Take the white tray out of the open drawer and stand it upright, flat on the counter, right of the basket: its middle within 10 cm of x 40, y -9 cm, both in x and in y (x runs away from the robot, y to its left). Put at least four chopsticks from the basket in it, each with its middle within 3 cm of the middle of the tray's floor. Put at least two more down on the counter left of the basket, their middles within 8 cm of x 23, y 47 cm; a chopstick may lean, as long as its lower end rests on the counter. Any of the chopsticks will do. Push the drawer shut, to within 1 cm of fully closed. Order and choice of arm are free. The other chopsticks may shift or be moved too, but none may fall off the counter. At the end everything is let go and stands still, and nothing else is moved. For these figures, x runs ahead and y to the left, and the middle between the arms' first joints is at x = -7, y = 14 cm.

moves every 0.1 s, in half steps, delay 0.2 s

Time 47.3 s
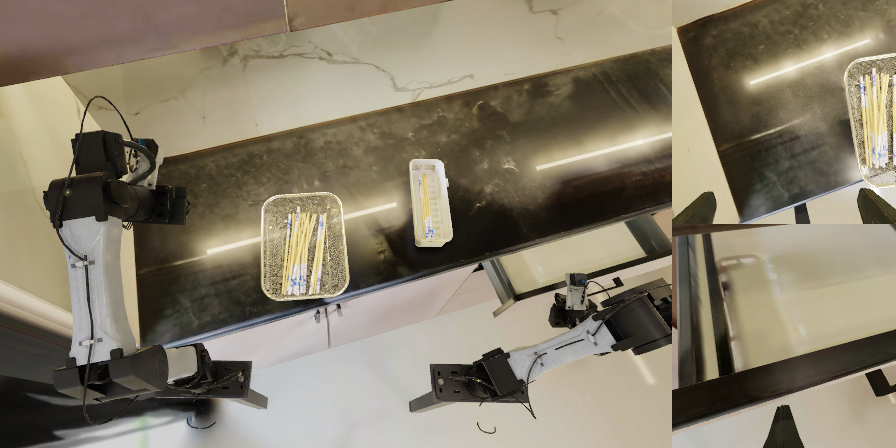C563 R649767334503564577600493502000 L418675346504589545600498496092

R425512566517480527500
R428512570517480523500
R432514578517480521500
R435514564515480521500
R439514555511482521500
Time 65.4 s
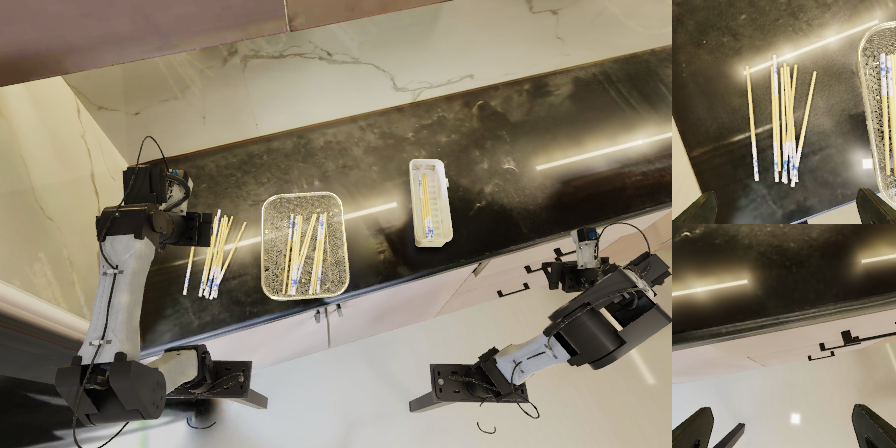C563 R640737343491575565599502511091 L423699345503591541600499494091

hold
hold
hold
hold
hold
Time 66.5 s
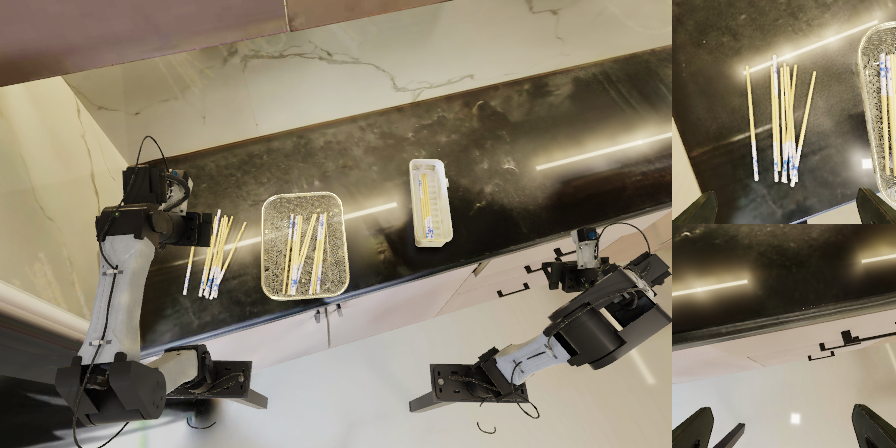C563 R640737343491575565599502511091 L423699345503591541600499494091

done
